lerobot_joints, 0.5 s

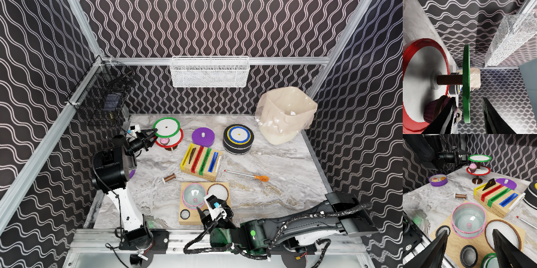R joints 98 80 43 -2 56 34, 96 45 169, 77 54 -35, 57 -82 0, 66. L joints 20 115 50 67 68 -92, 455 299 162, 67 -74 0, 0 0 100, 39. Camera -130 56 870, 63 1 -77, 1 -100 -1
{"right_j1.pos": 98.2, "right_j2.pos": 79.9, "right_j3.pos": 42.9, "right_j4.pos": -2.4, "right_j5.pos": 56.1, "right_j6.pos": 33.7, "right_grip.pos": 72, "left_j1.pos": 19.8, "left_j2.pos": 115.1, "left_j3.pos": 50.4, "left_j4.pos": 66.9, "left_j5.pos": 67.5, "left_j6.pos": -92.4, "left_grip.pos": 42}

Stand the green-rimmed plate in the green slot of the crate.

{"right_j1.pos": 98.2, "right_j2.pos": 79.9, "right_j3.pos": 42.9, "right_j4.pos": -2.4, "right_j5.pos": 56.1, "right_j6.pos": 33.7, "right_grip.pos": 73, "left_j1.pos": 19.8, "left_j2.pos": 115.5, "left_j3.pos": 50.5, "left_j4.pos": 66.9, "left_j5.pos": 67.4, "left_j6.pos": -92.3, "left_grip.pos": 41}
